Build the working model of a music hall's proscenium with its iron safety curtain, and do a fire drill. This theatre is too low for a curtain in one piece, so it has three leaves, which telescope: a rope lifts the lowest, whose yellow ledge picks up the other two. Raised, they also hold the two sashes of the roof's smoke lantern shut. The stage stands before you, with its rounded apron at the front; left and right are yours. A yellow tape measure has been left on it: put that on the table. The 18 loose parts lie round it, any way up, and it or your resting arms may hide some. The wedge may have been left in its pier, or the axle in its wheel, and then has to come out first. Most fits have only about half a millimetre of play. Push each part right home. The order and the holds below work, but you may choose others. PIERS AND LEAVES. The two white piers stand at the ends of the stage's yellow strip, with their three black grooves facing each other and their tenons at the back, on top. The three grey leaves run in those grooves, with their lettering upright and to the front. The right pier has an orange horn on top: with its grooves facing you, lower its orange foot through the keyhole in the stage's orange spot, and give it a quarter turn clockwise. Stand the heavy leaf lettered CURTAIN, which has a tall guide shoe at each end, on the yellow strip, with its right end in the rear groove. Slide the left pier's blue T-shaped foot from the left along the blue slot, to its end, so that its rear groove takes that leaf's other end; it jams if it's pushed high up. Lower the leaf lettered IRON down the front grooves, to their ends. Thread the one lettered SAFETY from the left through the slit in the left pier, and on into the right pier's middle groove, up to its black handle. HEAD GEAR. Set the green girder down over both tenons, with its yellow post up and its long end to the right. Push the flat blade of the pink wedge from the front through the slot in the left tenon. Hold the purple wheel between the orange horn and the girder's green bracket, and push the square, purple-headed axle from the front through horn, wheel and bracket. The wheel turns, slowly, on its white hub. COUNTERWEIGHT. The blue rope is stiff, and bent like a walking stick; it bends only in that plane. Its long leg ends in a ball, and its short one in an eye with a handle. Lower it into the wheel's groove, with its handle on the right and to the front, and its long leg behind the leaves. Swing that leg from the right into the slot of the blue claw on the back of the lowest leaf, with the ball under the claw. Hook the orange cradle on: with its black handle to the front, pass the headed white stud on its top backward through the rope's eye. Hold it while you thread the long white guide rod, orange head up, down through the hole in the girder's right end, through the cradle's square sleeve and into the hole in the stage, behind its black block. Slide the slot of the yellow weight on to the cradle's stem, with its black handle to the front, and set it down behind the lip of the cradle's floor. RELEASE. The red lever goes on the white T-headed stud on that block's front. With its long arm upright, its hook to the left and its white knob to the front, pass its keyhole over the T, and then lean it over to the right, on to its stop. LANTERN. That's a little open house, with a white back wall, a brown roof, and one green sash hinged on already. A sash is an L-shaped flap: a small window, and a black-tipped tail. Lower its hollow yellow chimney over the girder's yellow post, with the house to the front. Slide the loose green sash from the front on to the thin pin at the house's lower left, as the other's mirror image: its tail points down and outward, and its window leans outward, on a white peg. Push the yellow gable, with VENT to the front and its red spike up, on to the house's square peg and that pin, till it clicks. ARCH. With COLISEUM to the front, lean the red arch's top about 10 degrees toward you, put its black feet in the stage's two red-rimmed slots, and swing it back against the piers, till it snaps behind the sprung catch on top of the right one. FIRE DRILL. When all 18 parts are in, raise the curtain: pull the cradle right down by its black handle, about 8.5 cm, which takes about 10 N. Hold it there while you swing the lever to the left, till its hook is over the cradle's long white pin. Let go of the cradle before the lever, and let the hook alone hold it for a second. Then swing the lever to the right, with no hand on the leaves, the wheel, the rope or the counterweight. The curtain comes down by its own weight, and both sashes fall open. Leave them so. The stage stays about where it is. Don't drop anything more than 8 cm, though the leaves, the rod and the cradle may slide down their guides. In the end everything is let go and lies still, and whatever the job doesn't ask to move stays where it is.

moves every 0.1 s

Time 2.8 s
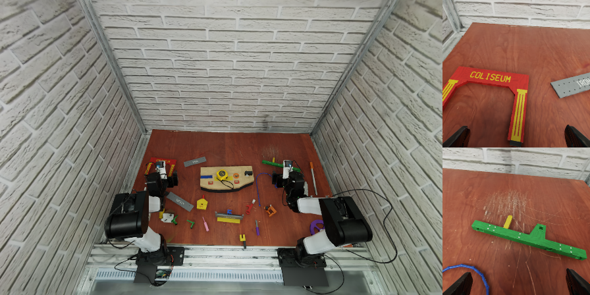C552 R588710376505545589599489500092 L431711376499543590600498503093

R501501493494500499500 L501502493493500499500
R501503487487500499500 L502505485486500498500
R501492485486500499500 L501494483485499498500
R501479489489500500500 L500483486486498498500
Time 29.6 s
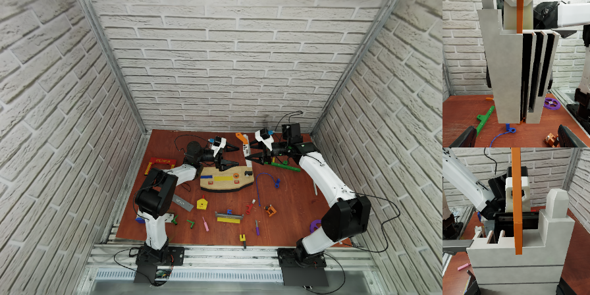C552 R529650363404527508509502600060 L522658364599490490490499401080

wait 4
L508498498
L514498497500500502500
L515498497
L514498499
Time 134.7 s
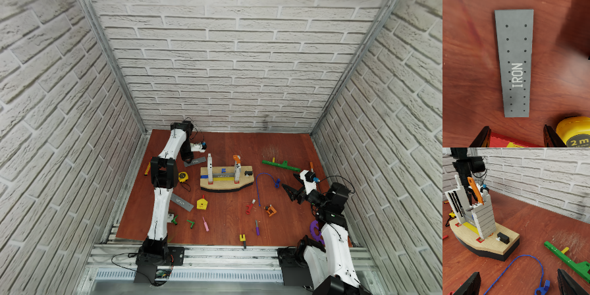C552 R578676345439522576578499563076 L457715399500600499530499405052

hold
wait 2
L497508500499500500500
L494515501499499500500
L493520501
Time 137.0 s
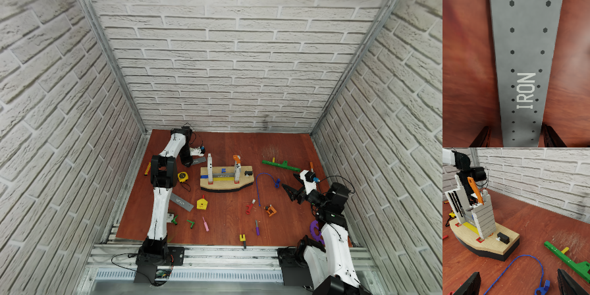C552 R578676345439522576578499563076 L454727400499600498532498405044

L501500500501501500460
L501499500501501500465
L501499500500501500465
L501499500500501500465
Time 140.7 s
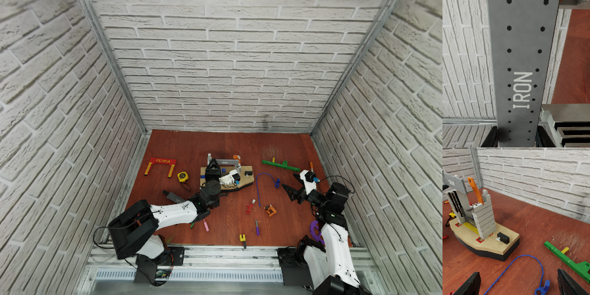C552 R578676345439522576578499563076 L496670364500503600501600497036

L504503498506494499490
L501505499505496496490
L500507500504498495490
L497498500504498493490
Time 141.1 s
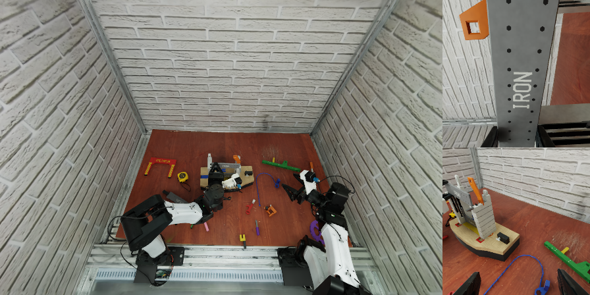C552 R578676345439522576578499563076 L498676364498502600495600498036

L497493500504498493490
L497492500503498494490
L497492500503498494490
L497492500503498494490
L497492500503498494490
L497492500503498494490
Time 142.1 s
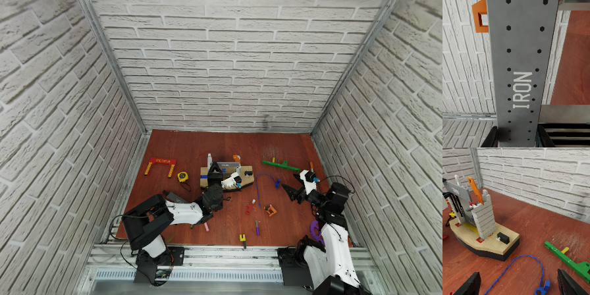C552 R578676345439522576578499563076 L497675364496500600499600500036

L501498500
hold
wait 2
L500503500499500500490
L499505500498499499490
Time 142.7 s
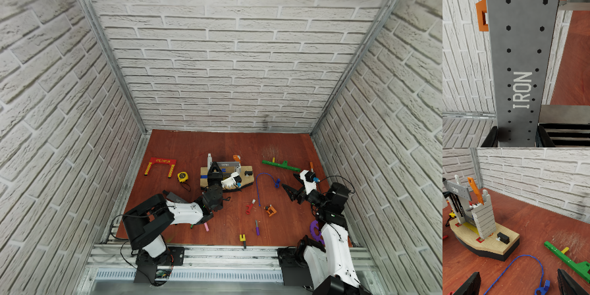C552 R578676345439522576578499563076 L497675364495499600501600501036

L499505500
L499506500
L500506500
L500507500
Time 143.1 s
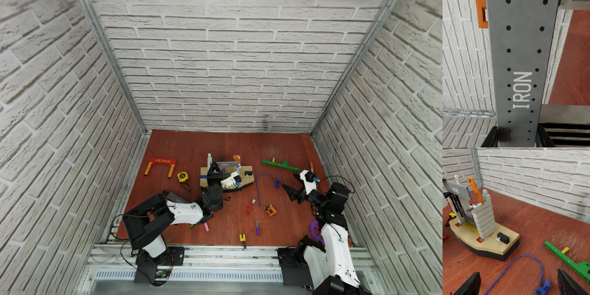C552 R578676345439522576578499563076 L497675364495499600503600501036

L500506500
L500506500
L500506500
L500506500
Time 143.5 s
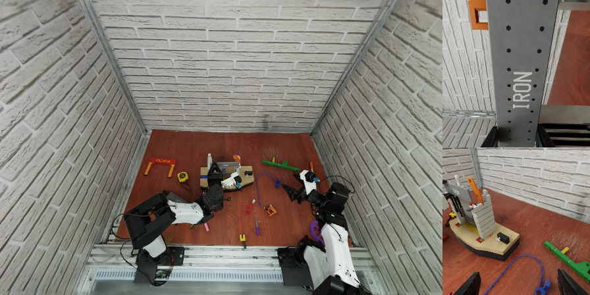C552 R578676345439522576578499563076 L497676364494500600503600500036

L499508500
L499509500
L499511499
L499512499
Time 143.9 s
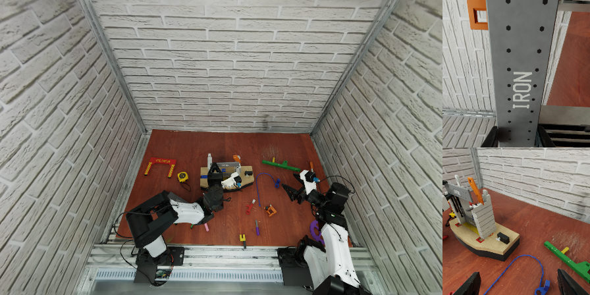C552 R578676345439522576578499563076 L497677364494499600504600501036

L499512500499500503490
L499511500498501504490
L499512500497501505490
L499512500497501506490
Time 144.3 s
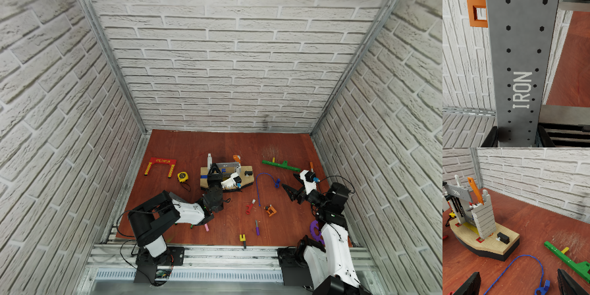C552 R578676345439522576578499563076 L497678364494498600505600502036

L500510500497501505490
L501507500498501504490
L501504500499501503490
L501502500
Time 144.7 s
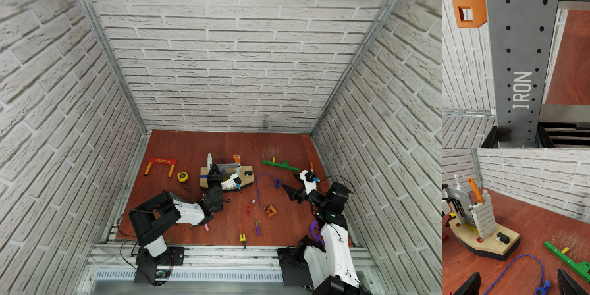C552 R578676345439522576578499563076 L497679364494500600503600501036

hold
hold
hold
hold
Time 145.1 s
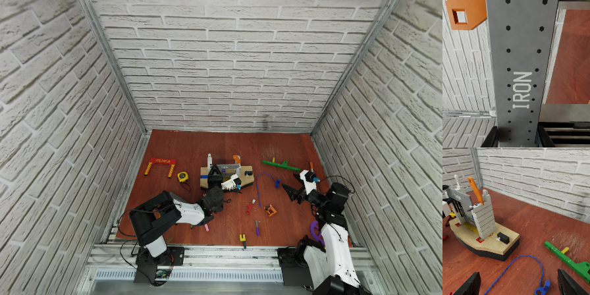C552 R578676345439522576578499563076 L497680363495500600501600500036

hold
L500504501500500499508
L500510501
L500514501
L500514501
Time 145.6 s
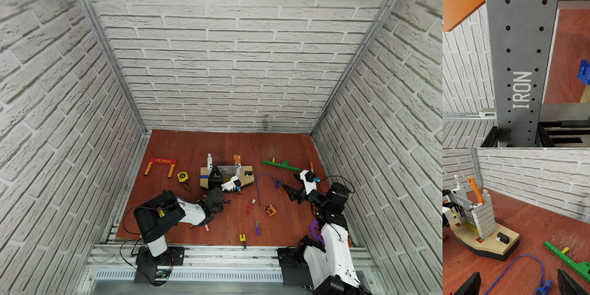C552 R578676345439522576578499563076 L497685364495502600498600498036

L500511501501500497500
L500508501502500496500
L499508500502500495500
L499509500502500495500
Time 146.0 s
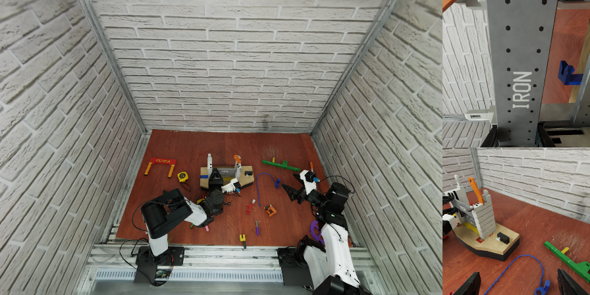C552 R578676345439522576578499563076 L497690364495503600497600497036

L499505500502500495500
L499504501502500495500
L499504501502500495500
L499506501502500496500
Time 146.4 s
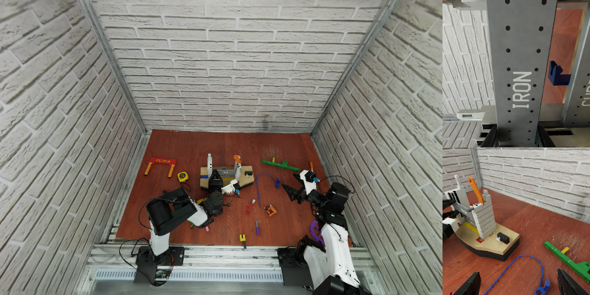C552 R578676345439522576578499563076 L497692364495502600498600498036

L499503500502500496500
L499502500502500495500
L499501500502500495500
L500504500502500496500
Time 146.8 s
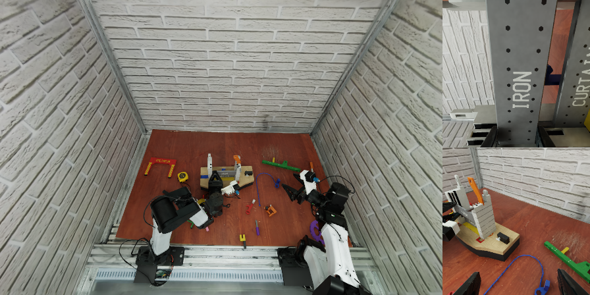C552 R578676345439522576578499563076 L497695364496502600498600498036

L500504500501500496500
L500503500501500497500
hold
hold
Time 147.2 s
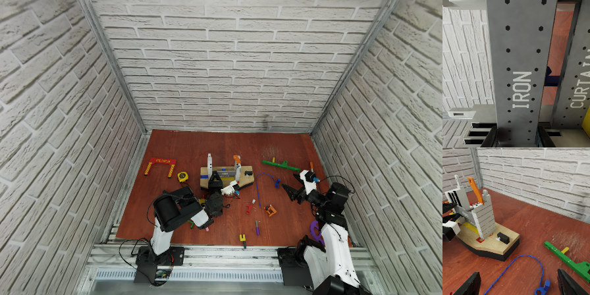C552 R578676345439522576578499563076 L497695364496501600500600499036

hold
hold
L500501500500500499516
L500501500500500499516
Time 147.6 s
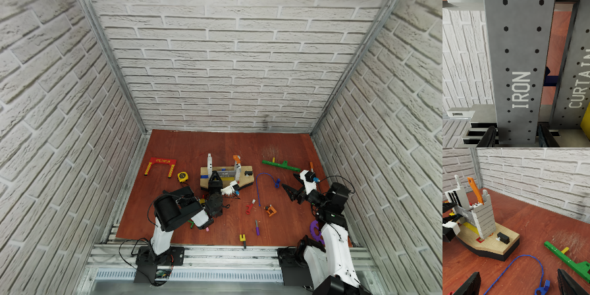C552 R578676345439522576578499563076 L497696364496501600500600499047

L500500500500500499510
hold
hold
hold
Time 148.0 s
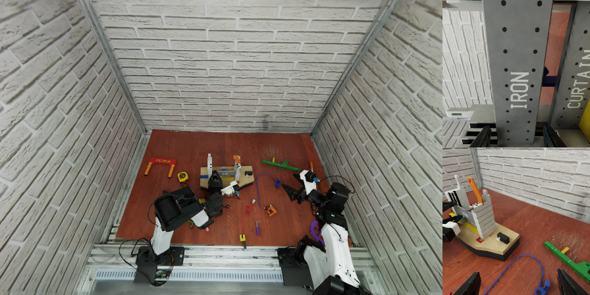C552 R578676345439522576578499563076 L497696364496501600501600499051

hold
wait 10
L497500488500497501500
L495501476499495503500
L495507469496497509500
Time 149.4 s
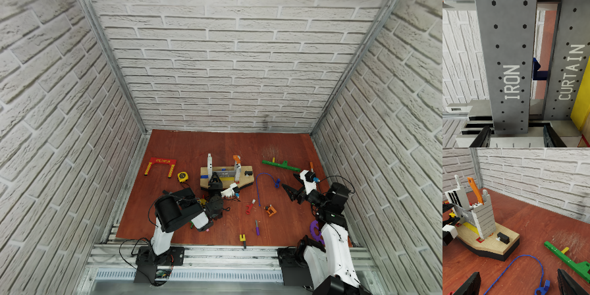C552 R578676345439522576578499563076 L497697360495503600499600497051

L496510469494500515500
L489515475489503524500
L485523480484506533500
L475530481478508540500
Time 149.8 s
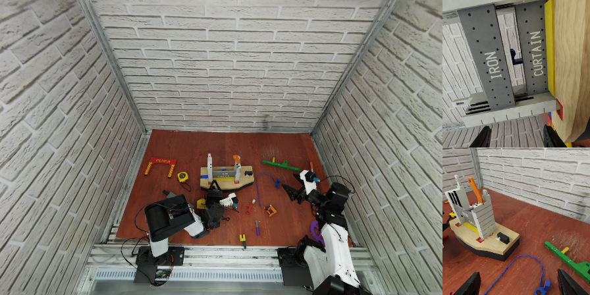C552 R578676345439522576578499563076 L495700351499511599480597489051

L470537481474511544500
L459543477467513546500
L450547473461513547500
L446541469457513542500
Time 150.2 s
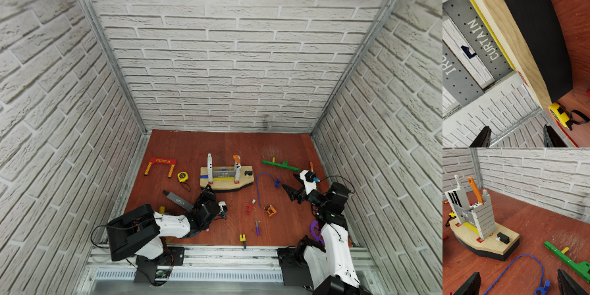C552 R578676345439522576578499563076 L486705347501532595451583473051

L444537464453512537500
L450527465452509528500
L456517465452506521500
L463511467453502514500
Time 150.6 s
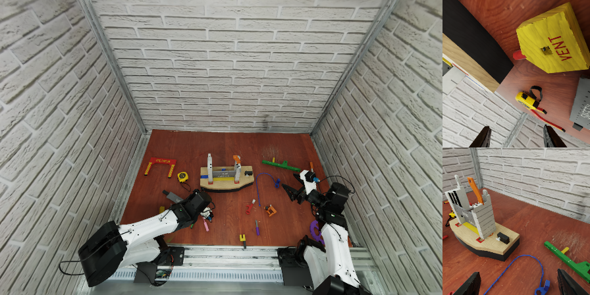C552 R578676345439522576578499563076 L470709341493569572432550446051

L466507467453499510500
L470505471456496506500
L474505475458494504500
L478506479463493501500
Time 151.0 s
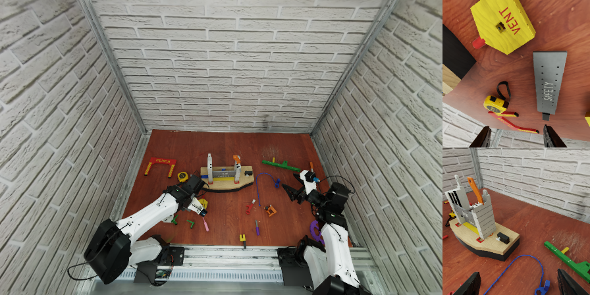C552 R578676345439522576578499563076 L461708339484589542437524426051

L481506482467493500500
L484507487473493498500
L487507492477494498500
L488511496483495498500
